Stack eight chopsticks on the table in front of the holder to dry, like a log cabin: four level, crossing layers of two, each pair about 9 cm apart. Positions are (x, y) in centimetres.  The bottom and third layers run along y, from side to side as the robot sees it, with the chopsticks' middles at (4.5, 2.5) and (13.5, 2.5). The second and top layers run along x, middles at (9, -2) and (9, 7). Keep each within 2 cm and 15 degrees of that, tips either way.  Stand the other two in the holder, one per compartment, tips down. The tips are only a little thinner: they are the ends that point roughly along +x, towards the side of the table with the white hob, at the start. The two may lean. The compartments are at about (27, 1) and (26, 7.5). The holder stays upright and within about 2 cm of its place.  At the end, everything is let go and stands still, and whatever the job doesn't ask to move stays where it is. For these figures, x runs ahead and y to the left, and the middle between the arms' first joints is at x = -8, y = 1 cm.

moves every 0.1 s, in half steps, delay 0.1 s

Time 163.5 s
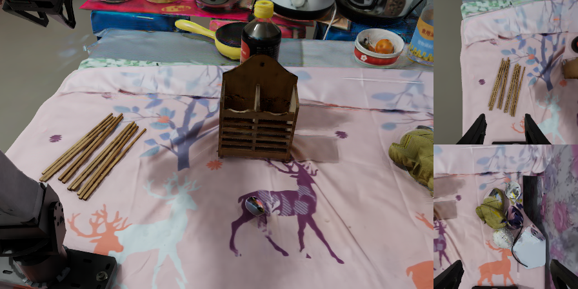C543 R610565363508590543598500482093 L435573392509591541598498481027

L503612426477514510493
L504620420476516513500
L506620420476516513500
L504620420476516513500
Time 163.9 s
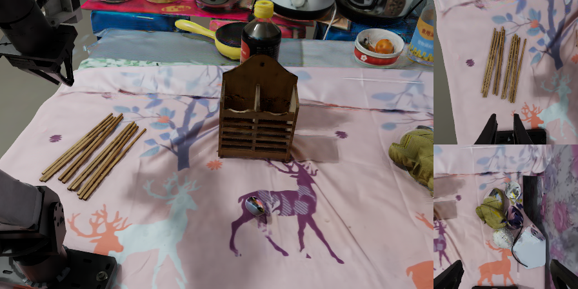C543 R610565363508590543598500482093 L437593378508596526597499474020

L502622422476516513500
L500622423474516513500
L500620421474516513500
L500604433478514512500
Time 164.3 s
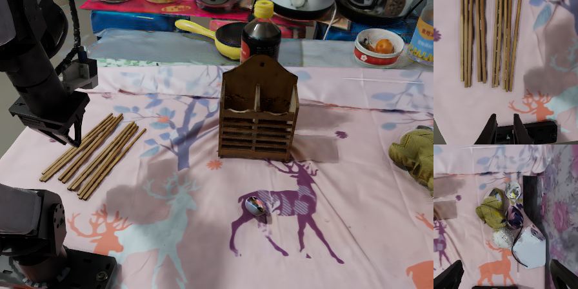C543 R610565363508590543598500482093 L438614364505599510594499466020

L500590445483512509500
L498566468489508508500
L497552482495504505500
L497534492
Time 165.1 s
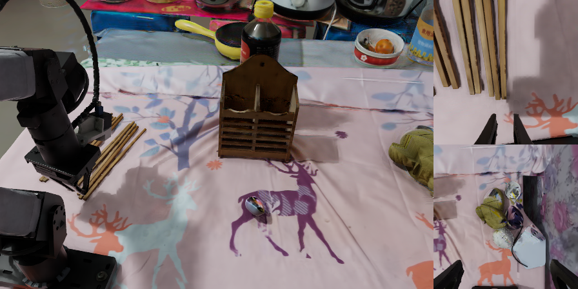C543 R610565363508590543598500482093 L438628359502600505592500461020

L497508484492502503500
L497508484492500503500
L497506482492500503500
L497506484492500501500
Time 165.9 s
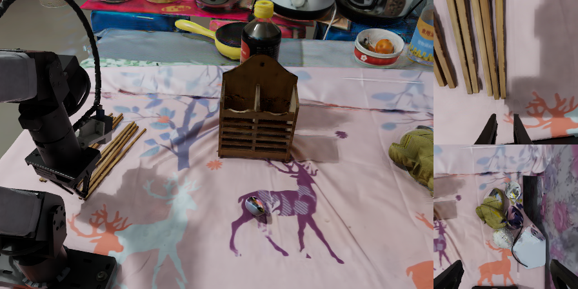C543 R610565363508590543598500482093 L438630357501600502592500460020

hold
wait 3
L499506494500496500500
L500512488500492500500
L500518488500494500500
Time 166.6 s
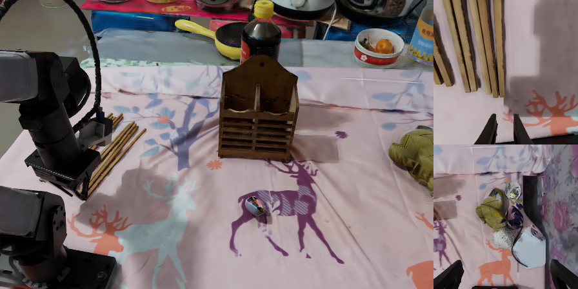C543 R610565363508590543598500482093 L438631356501600500592500461020

L499520496
L501518506
L502518512506498499500
L503516514506498499500
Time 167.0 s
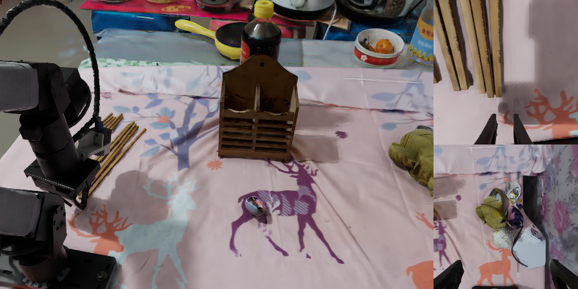C543 R610565363508590543598500482093 L437633354500600499593499463020

L503514514506498499500
L502512512506498499500
L502512512506500499500
L502510512
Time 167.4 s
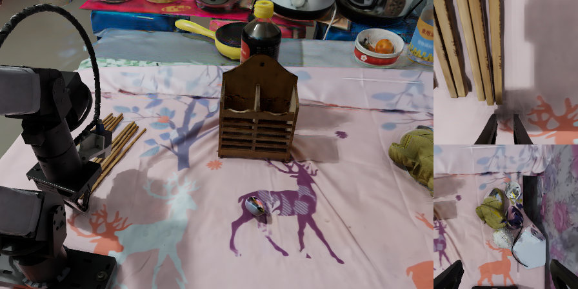C543 R610565363508590543598500482093 L438635354501600500593500463020

L502510512
L502506510
L502504510
L501502508
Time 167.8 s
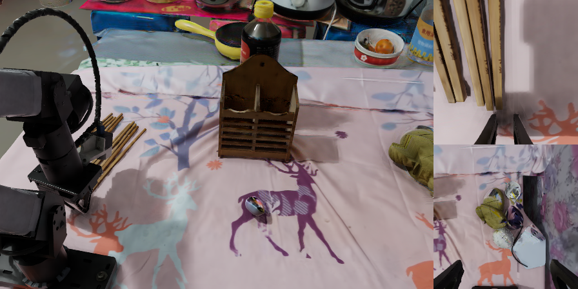C543 R610565363508590543598500482093 L438636354501600501593500463020

L501504508
L501504508
L501504508
L501504506
L501502506
L501502506
L501502506
L501502506
L501502506
L501502506
L501502506
L501502506
L501502506
L499498506
L497494507
L500494510
L502496512
L503494518
L506494521
L507494525
L507494527
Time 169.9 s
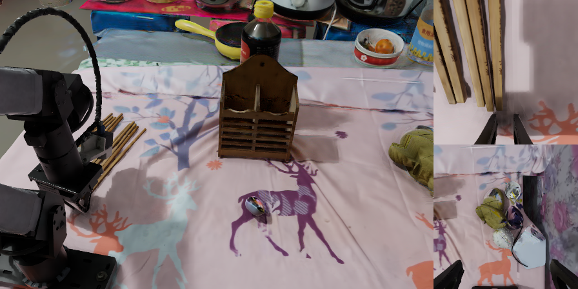C543 R610565363508590543598500482093 L438636355500600499593499463020

L507494529
L510494531506500499500
L510494533506500499500
L513494536506500499500
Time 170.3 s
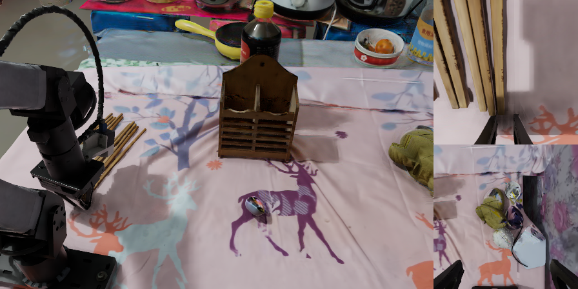C543 R610565363508590543598500482093 L438636357500600499593500463020

L514494542508500499500
L517492548508500499500
L520494551508498497500
L520494553508498497500
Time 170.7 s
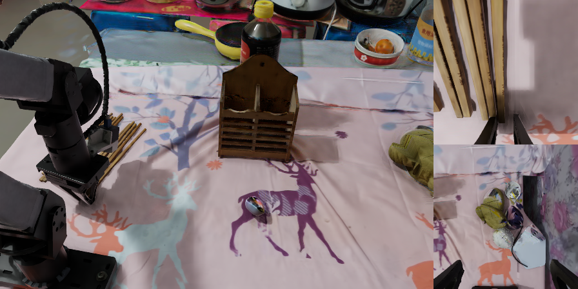C543 R610565363508590543598500482093 L439636360499600498593500462020

L516496542508498497500
L514498530508500497500
L512498522508500497500
L510498519506500497500
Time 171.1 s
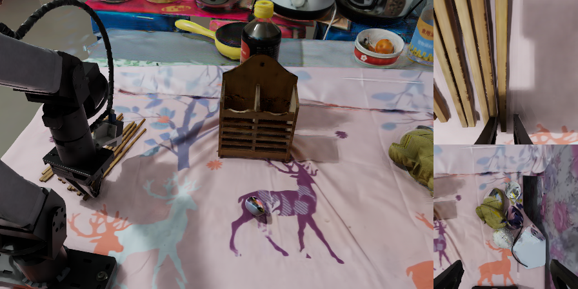C543 R610565363508590543598500482093 L440636364499600499593501462020

L509498515
L508498513
L508498513
L506498513
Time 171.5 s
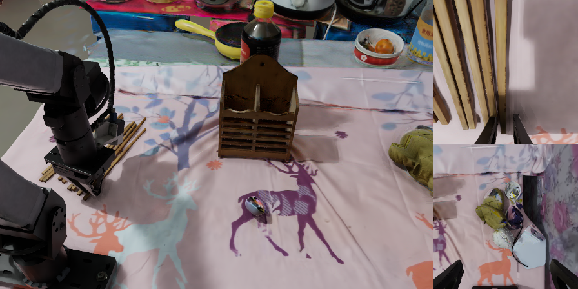C543 R610565363508590543598500482093 L441636364499600499593501462020

L506498511
L506498511
L506498511
L506498511
L506498511
L506498511
L506498511
L506498511
L506498511
L506498511504498497488
L506498511504498497488
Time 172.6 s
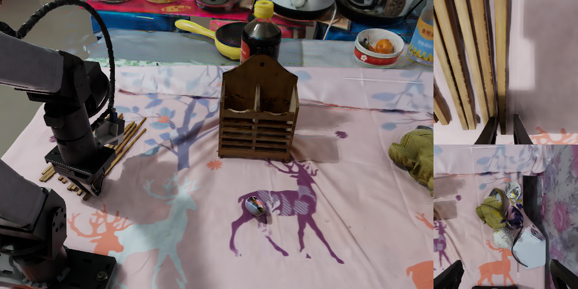C543 R610565363508590543598500482093 L441636364499600500593501462014

L506498509504500497494
L503498504
L502498502
hold
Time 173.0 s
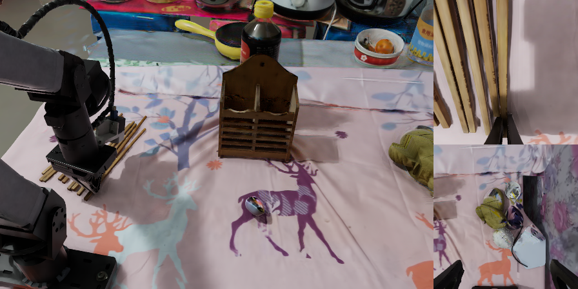C543 R610565363508590543598500482093 L441636365500600501593501463007

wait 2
L502498502500500498492
L502498502500500498492
L502498502500500500495
L500498502500500500495
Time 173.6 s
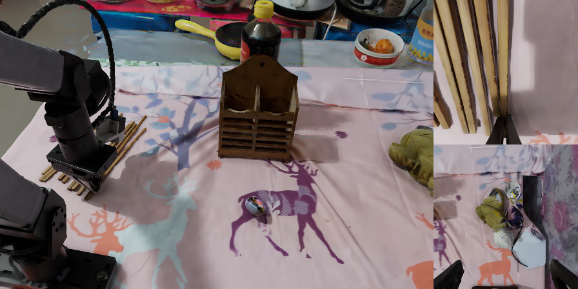C543 R610565363508590543598500482093 L441636366500600501593500463005

L500498500500500500495
L500480500
L500462500
L508446488500512498495
L513440469498524498495
L528458442495546495495
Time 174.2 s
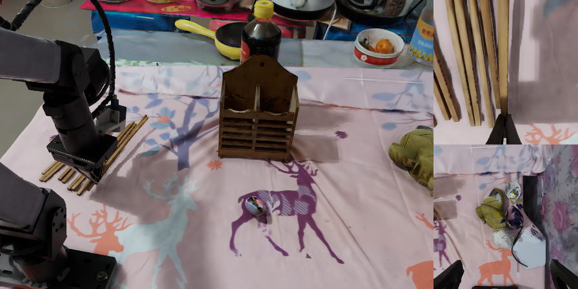C543 R610565363508590543598500482093 L443630368502600506591500459005

L539476426493564495495
L552490417495576493495
L557502412497582492495
L566504419499584492495
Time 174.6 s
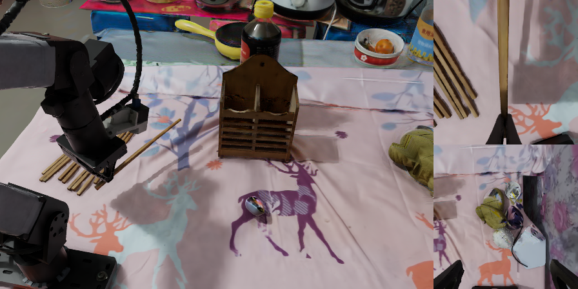C543 R610565363508590543598500482093 L454625359510599507570498428005

L572502430501584492495
L587500443503582493495
L597502452505580495495
L612506465507580505495
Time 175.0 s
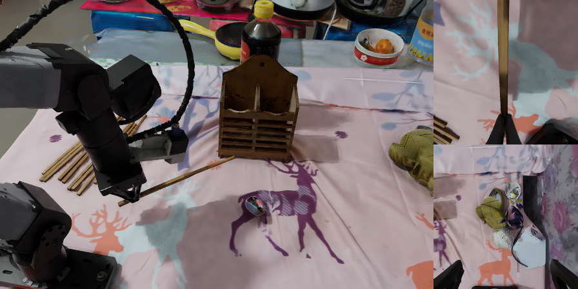C543 R610565363508590543598500482093 L468625348517599502528497404005

L624508479510576512495
L616520499511564518495
L598530512512550520495
L556532518511530516495
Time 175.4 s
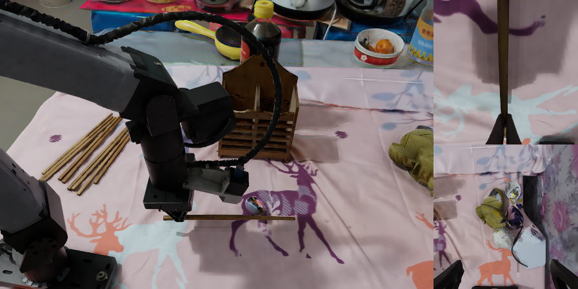C543 R610565363508590543598500482093 L488629344506600496489496401005

L528534517510518510495
L504528511509510506495
L496522511507506503495
L491516508505504503495
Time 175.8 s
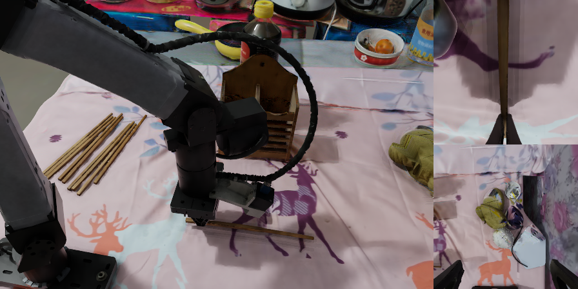C543 R610565363508590543598500482093 L493634346504600498483499401005

L485512505505502505495
L480510504503502508495
L478510502504502509495
L478510502502502510495
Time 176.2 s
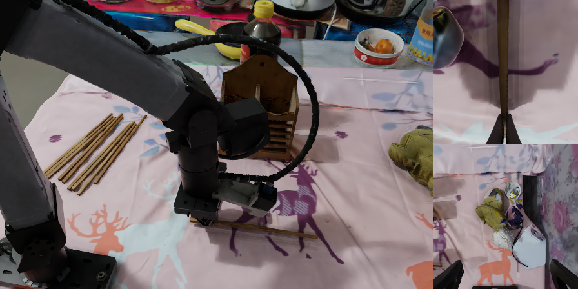C543 R610565363508590543598500482093 L494634346505600499482500402005

L478510500502502510495
L480508500501502508495
L484506499501500506495
L490502500
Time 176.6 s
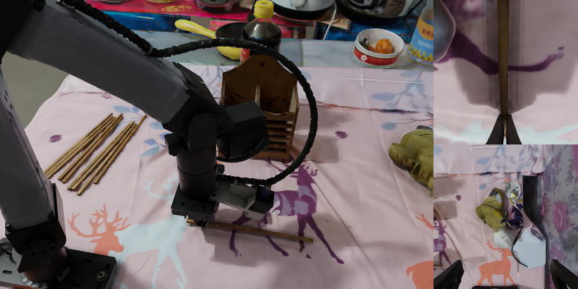C543 R610565363508590543598500482093 L492635346502600500482501402005

L494500499
hold
hold
hold
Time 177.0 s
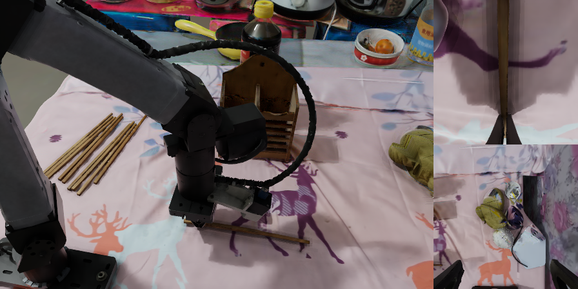C543 R610565363508590543598500482093 L491636346501600500482501402005

hold
hold
L502498500500500500514
L502498500500500500512
L502498500500500500509
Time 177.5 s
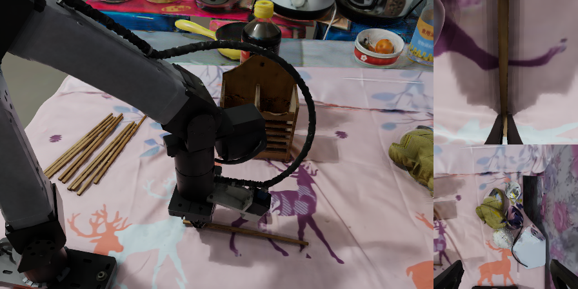C543 R610565363508590543598500482093 L491636346501600500482500402017

hold
L504498501
L504498501
L502478502
L501456504
L484444521500486498495
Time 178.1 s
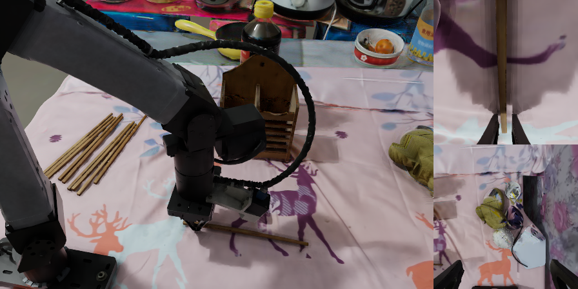C543 R610565363508590543598500482093 L490634346499600500482499402017

L467438541501472496495
L426460571500448498500
L401478590498430500500
L385494603498418500500
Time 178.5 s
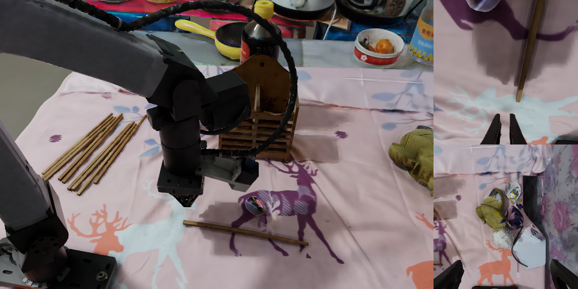C543 R610565363508590543598500482093 L482626357502600502505501400012

L378502600496416503500
L380504599498416500500
L382504601498416500500
L385504605498416500500
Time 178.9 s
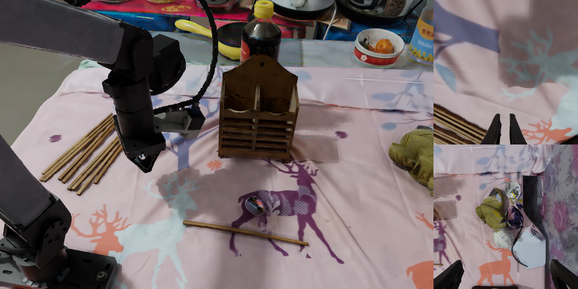C543 R610565363508590543598500482093 L461627374500600501552500414012

L391502614500416500500
L404500607504424499500
L415500599506432499500
L440512572506450499500
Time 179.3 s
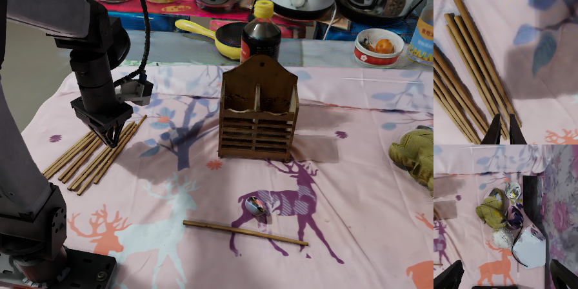C543 R610565363508590543598500482093 L443628390500600499583500444012

L459520554506464499500
L480524532504480499500
L490522524504488499500
L494512521506492499500
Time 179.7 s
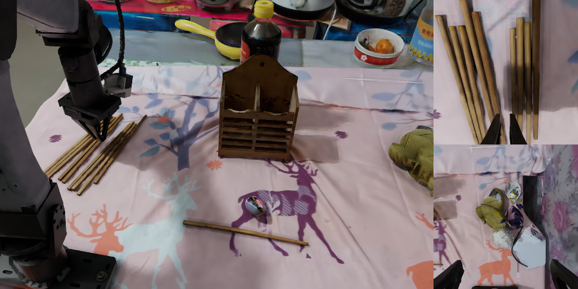C543 R610565363508590543598500482093 L439631394500600499589500455012

L495506517506494499500
L494504513504494499500
L494504511504494499500
L494504509504494499500
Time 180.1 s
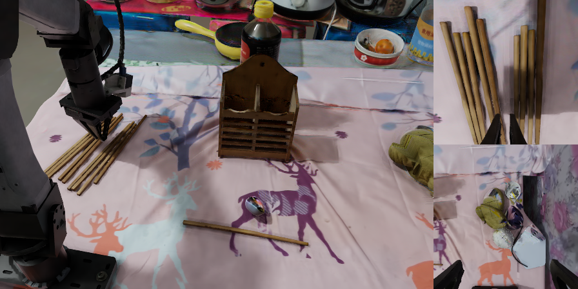C543 R610565363508590543598500482093 L439631395500600500590500456012

L494504509
L495504507
L498504502
L500504500
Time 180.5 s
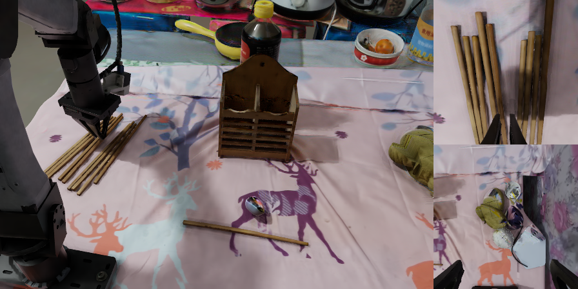C543 R610565363508590543598500482093 L438631397500600502591501458012

L500504498
L499504496
L499502496
L501502496
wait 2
L502484498498502500509
L500466498498502500509
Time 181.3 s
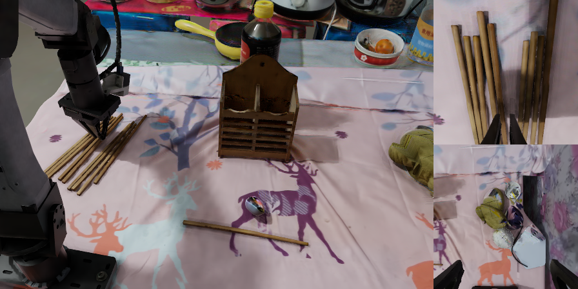C543 R610565363508590543598500482093 L438632396500600502591501458016

L490464481498500500505
L482462471
L464472436502498500500
L450484404502498500500
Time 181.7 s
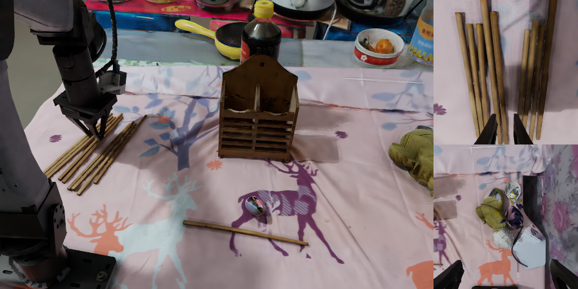C543 R610565363508590543598500482093 L435629392500600501592500460021

L439496379500498500500
L437500377500500500500
L447508400
L459514420502506500500
